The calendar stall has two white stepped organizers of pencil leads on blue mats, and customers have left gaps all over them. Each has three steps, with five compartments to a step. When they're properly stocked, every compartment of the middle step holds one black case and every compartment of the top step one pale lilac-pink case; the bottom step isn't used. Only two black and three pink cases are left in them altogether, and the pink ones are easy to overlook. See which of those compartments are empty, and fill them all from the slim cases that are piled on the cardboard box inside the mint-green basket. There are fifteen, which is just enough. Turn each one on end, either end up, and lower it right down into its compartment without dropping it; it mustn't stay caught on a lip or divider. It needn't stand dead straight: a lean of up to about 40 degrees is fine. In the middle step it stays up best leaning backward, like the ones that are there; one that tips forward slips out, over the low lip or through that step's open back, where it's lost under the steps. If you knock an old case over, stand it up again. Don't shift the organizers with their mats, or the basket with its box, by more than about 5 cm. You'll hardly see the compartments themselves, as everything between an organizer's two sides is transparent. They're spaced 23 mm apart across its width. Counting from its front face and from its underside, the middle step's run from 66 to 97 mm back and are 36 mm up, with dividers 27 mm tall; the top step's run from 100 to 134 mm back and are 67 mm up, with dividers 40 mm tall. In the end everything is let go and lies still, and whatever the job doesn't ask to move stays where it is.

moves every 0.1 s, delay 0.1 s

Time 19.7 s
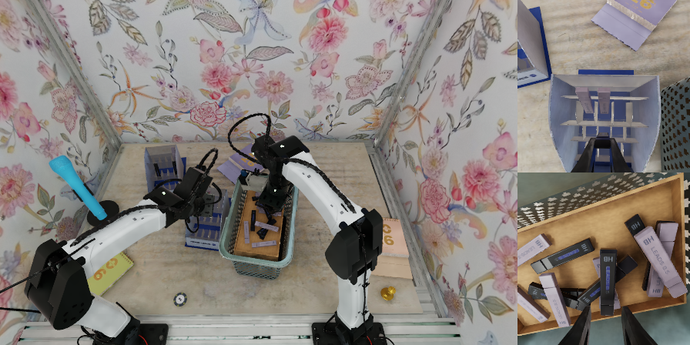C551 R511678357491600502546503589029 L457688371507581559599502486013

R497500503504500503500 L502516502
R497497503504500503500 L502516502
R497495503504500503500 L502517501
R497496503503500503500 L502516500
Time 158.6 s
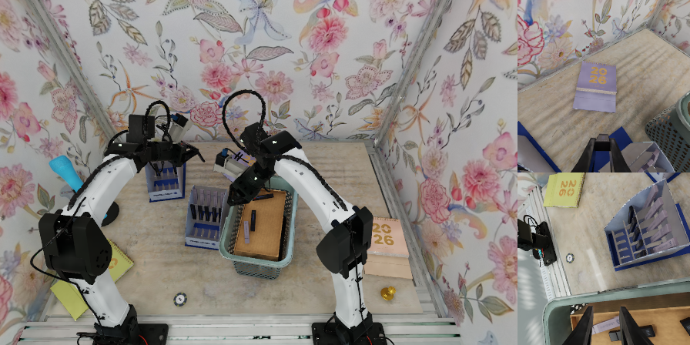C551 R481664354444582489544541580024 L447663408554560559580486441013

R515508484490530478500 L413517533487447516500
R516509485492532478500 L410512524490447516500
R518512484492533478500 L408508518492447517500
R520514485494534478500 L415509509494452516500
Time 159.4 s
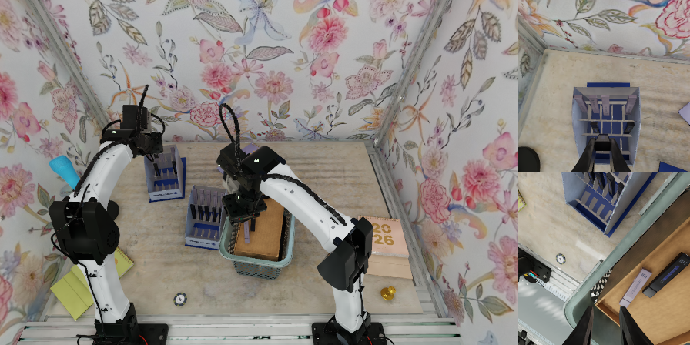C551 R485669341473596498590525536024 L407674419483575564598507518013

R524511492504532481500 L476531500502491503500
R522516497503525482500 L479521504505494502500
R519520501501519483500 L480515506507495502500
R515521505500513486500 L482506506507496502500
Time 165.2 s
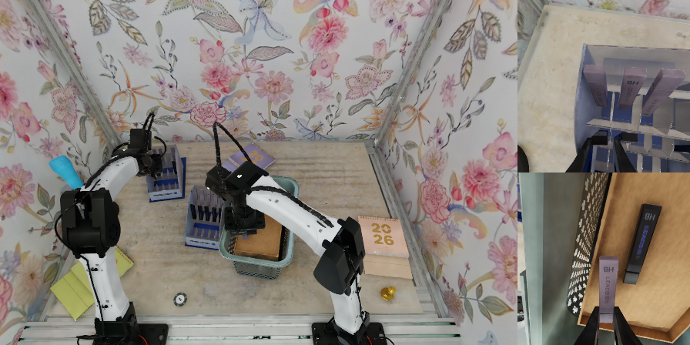C551 R490675339494600504600506508013 L399696418477581554596511524019

R490459511507479521500 L527438491506510495500
R484476517504470522500 L541437490508516490500
R479493522504461521500 L562450490511528485516
R471498526506456523500 L576462493512536481516
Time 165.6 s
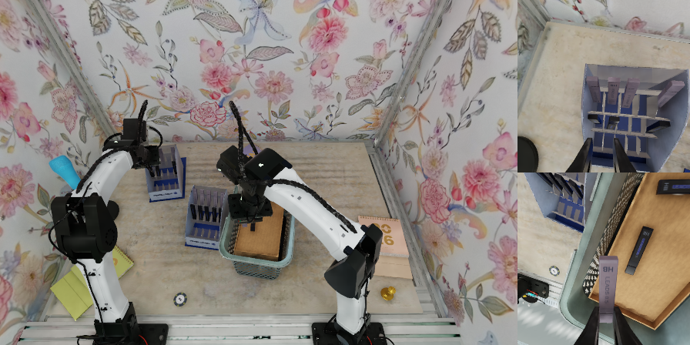C551 R490664343475597506593523528012 L406681416489579561599502515026

R468499529510453526500 L583469489515542480508
R467500532513451528500 L586469487518545479500
R469496535518452530500 L585461480522547480500
R472493535523452531500 L584449477526549480500
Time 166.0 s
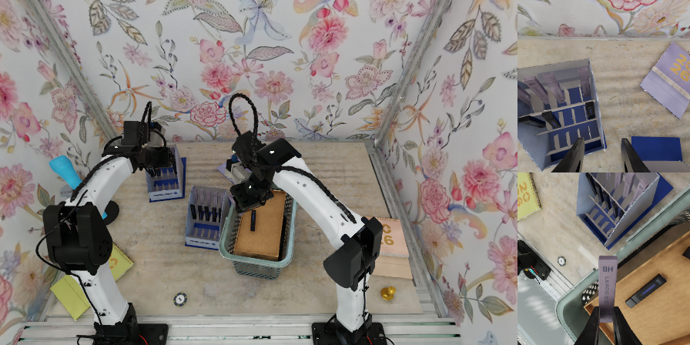C551 R486665352454589499567536564012 L428678412529571564596481478034

R475488535528454532500 L580441467529549480500
R478485536531455534500 L577439459531550480500
R483484536534457533500 L570440446532550480500
R487485535535460532500 L565441438533551481500
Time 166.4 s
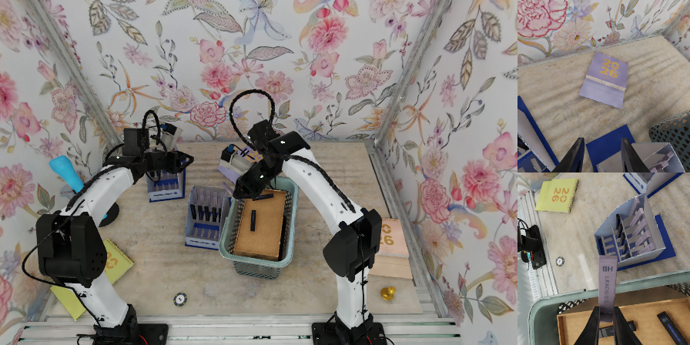C551 R484662363433574497527528592012 L449668402568549555572472436034

R488486528531467528500 L556443429534550481500
R489485520526474524500 L549445422535550481500
R488487511518482518500 L542453427532544483500
R488490506511488513500 L538460434529538485500
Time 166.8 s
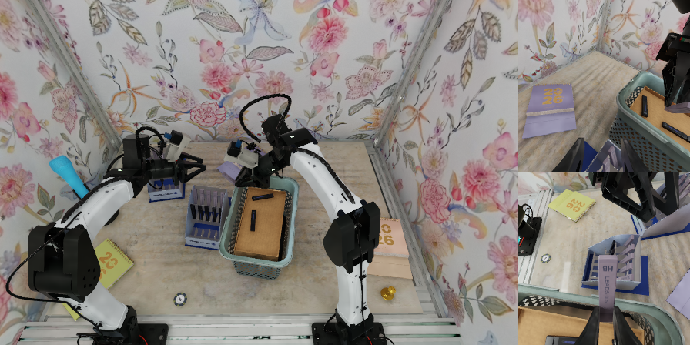C551 R484660370421562495499507600012 L463657383593523529533482407034

R490494504506492509500 L537471454522527489500
R491496503503495507500 L536480469517518493500
R492498503501496507500 L529484482512510496500
R492499503500497506500 L521489489508506497500
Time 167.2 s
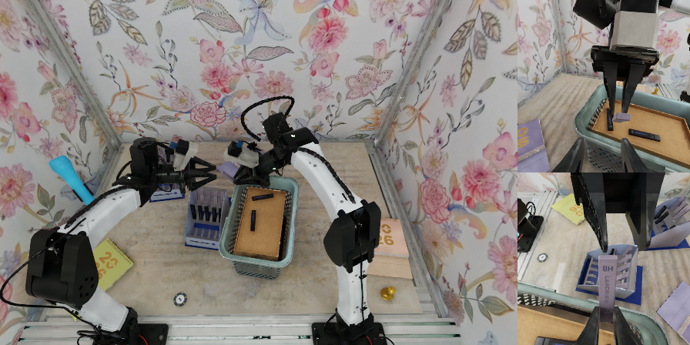C551 R483658371419559495495502600013 L474651373599512511512495401034

R494500503500497505500 L512493494504503498500
R496501502499498503500 L506496496503502499500
R498500501 L504499497
R500498501 L504500496
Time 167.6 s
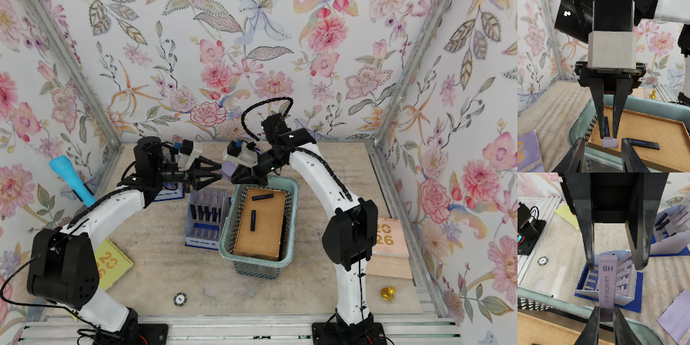C551 R481659371417556492492502600013 L475650373599510510510498401034

R501497500 L504499496
R501498500 L504500497
L504500497
L503500497
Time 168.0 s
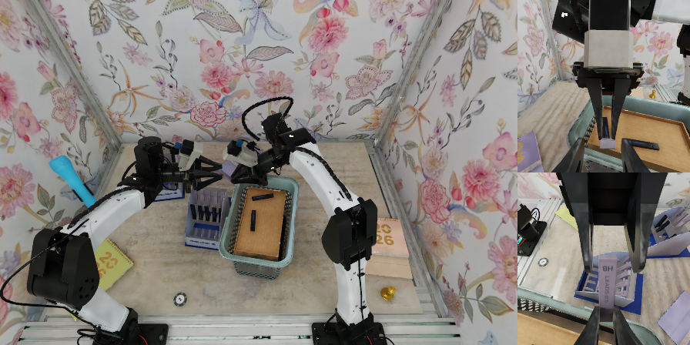C551 R481658371417555492492502600013 L476649372599510509509498400034

L501500498
hold
hold
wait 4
L500499500500500500475
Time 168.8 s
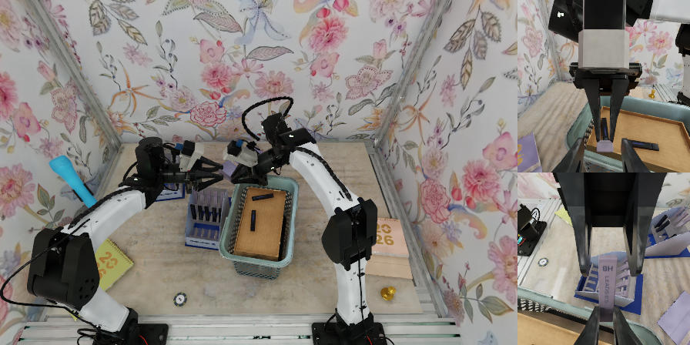C551 R481658371417555492492502600013 L477650372599510509509499400034

L500499500500500500475
L500500500500500500488
hold
hold
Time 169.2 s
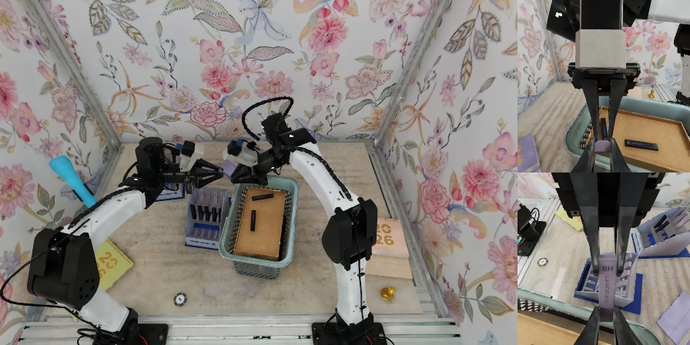C551 R481658372417555492492502600013 L477650372599510508508499400013

hold
R501500499500500500522
R501499499500500500522
R500500499500500500514
hold
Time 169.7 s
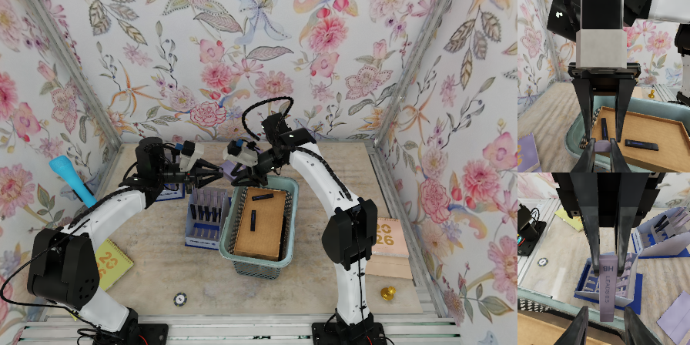C551 R481658372417555492492502600034 L477650372599510508508499400013

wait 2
R504497500
R508495500
R513494498495504496500 L495499500
R516493496491507493500 L490498500
R511499489483515487494 L482498515496493502500
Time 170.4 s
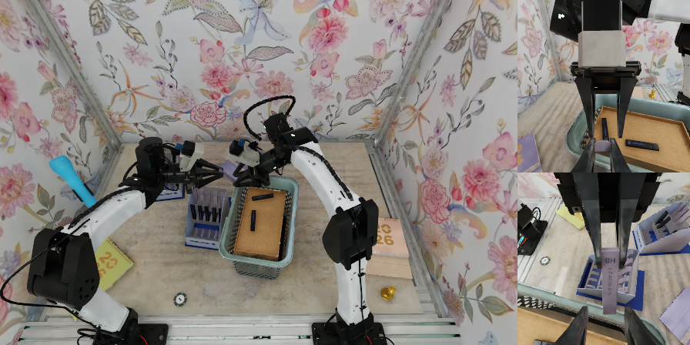C551 R484658371418557492494505600034 L476650372599510509509499400013

R506510483474521481494 L475497530492487504500
R504519479469528477500 L471498558486476507500
R502522475468532474500 L471501581482467510500
R505520475470536473500 L465515592476460513500
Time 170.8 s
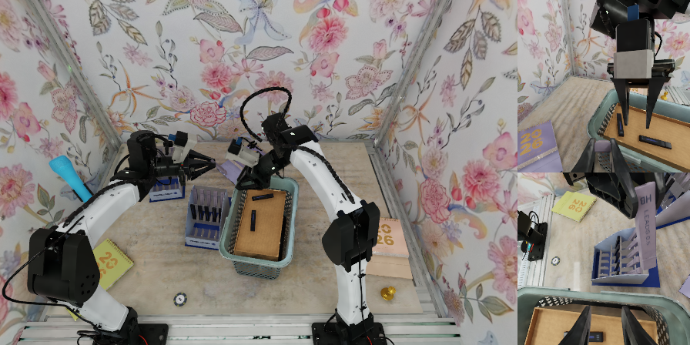C551 R485661366429570493518529594029 L469646386595515526527494404013

R509520476471539472500 L458526592471455514500
R513520479474542472500 L446533584470452514500
R515521480477544472500 L438535577470450515500
R518519481481545473500 L429537564472450515500
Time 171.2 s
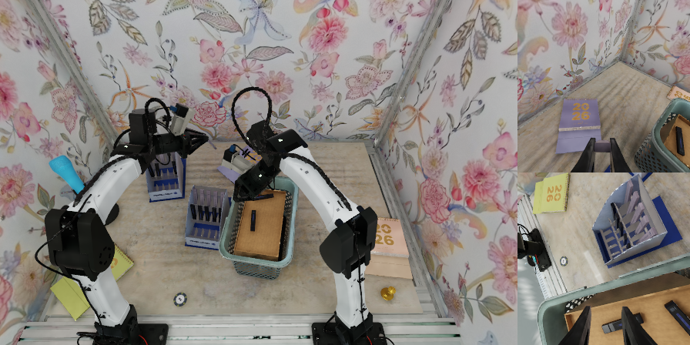C551 R486666358447585495558541571029 L457651414573537558566482428013

R520516481484546473500 L423538555473449516500
R522513483489547474500 L416540540475449517500
R523511484492547475500 L411539531476449518500
R524510487495545476500 L414540517478453517500
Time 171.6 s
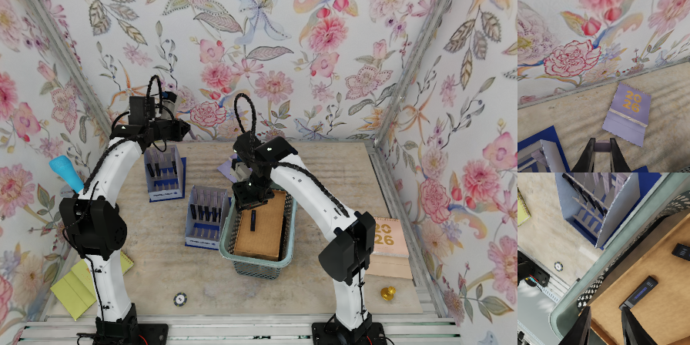C551 R489669351468595500589530535029 L436658430533559574594484471013

R524510489498543478500 L418539508480457517500
R521516494498534480500 L437546499482467513500
R518521496498525482500 L455547497485477510500
R513521500498516486500 L473543496488486506500
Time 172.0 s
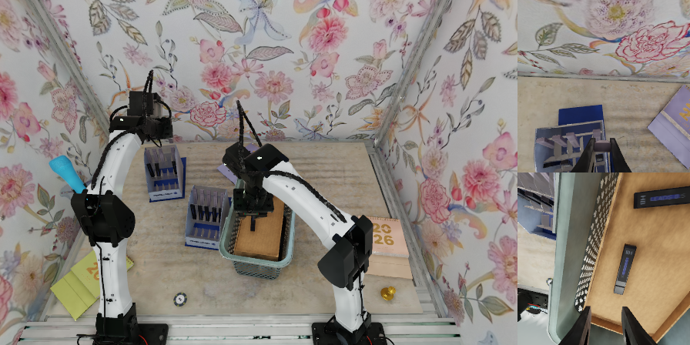C551 R494672348486599504599514503029 L418668433499572569600496505013

R509522501497509489500 L484536498491491503500
R505519502498505491500 L489527499494494501500
R504517502498503492500 L491520500496496501500
R503516502498502493500 L492515500497497500500
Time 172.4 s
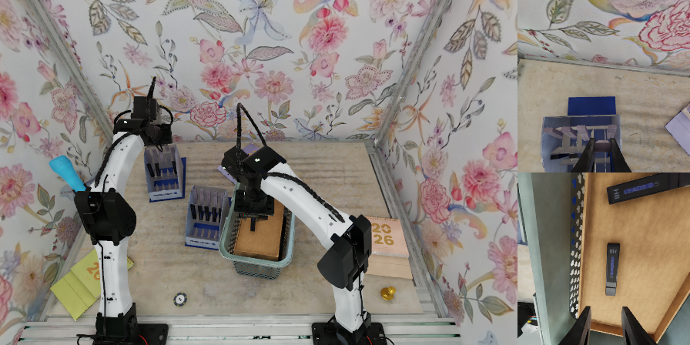C551 R495673348490599504599511495029 L416674432494576565600499510013

R503515501498501493500 L493510502498497500500
R502515501498500493500 L493508502499497500500
R502515501498500493500 L493507502499497500500
R502513501498500495500 L494507502
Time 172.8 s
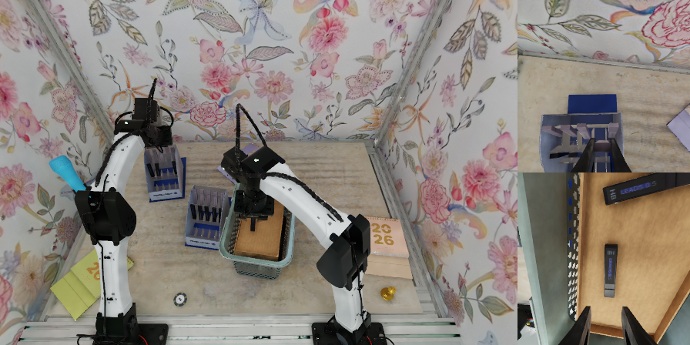C551 R495676348493600503600507495029 L415675432494576564599499511013

R502507501499500497500 L495507502
R502501500 L498505502
hold
L501498501
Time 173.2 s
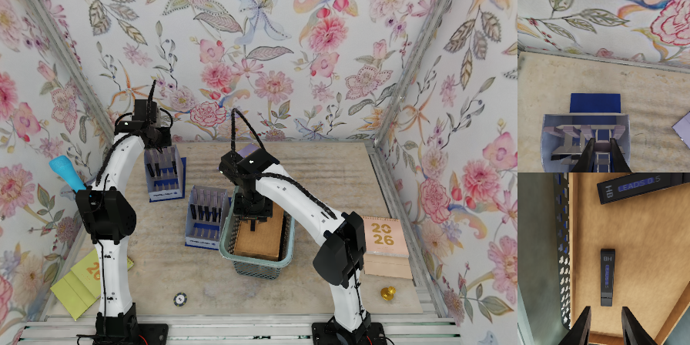C551 R496678348496600502600504495029 L413678433492577563599500513013

L501496501
L501496501
L501496501
L501496501
L501496501
L501497500
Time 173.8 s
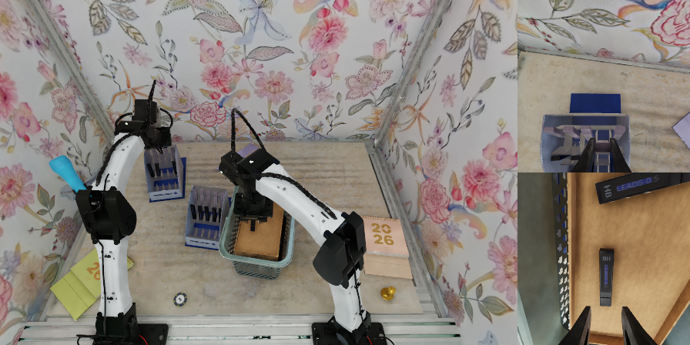C551 R496678348496600502600504495029 L413677433492577563599500513013

hold
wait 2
R499501501 L501502499
R498504501499500499500 L501504499
R498508501498500498500 L501508499
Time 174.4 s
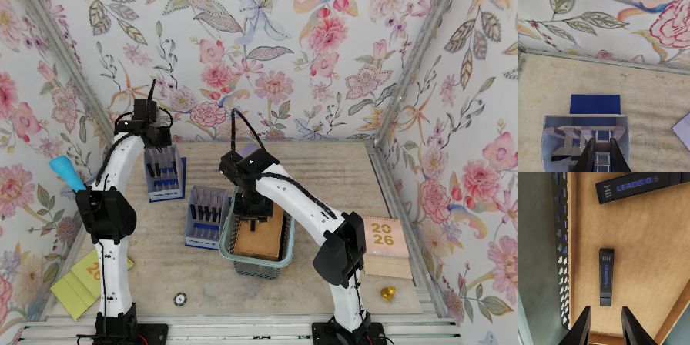C551 R496678348496600502600504495029 L414677433492577564599499513013

R497513501497500497500 L501512498
R498514500497500497500 L501512497
R499513499 L501507498
R500509498 L501503499
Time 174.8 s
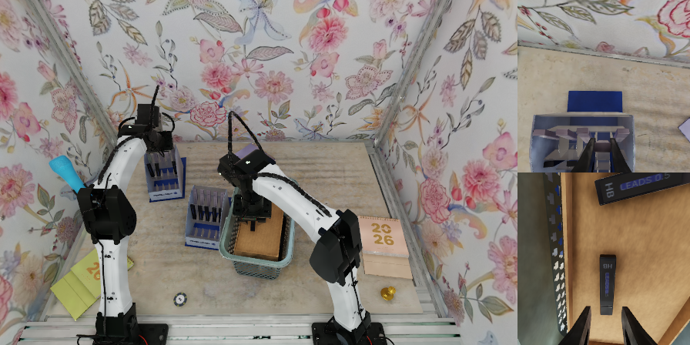C551 R496681348498600500600502495029 L413685433492579561599500513013

R500508498 L501500499504500500500
R499506499 L501499498504500500500
R499504499 L501496498505500500500
R499503499 L501494497505500500500
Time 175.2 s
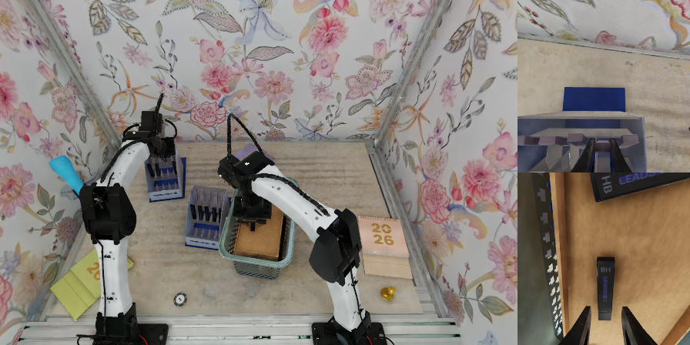C551 R496682348499600499600500495029 L413690433492579561599500513013

R499502499 L501497497504500500500
L501499497
L501500496
L501500495
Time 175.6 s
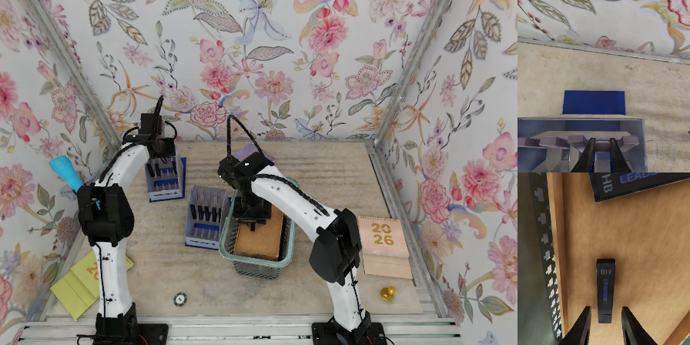C551 R496683348500600498600500495029 L413690433492576564599500513013

L501500494
R500497500 L501500494
R500497500 L501500494
R500497500 L500500494
